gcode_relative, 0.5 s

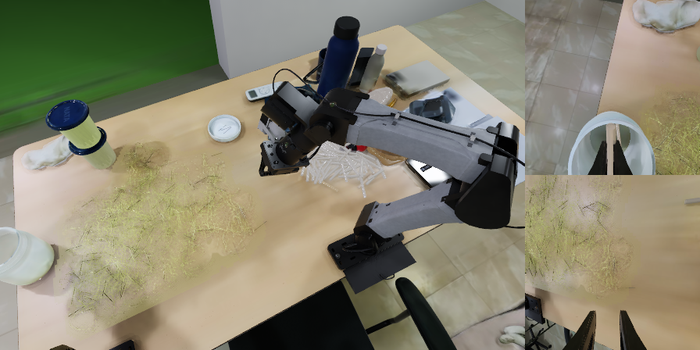R 214 -162 181, 25 41 -88, 0 -91 -42, 24. L 335 458 170, 58 14 -80, 24 -97 0, 7. Camera -107 -8 742, 48 -21 -85, -42 -91 -1

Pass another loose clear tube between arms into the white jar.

T1 G91 G1 X0.0 Y0.0 Z0.0 A0.0 B0.0 C0.0 S24.0
T2 G91 G1 X0.2 Y-0.3 Z-5.7 A-0.3 B-0.2 C0.0 S0.0
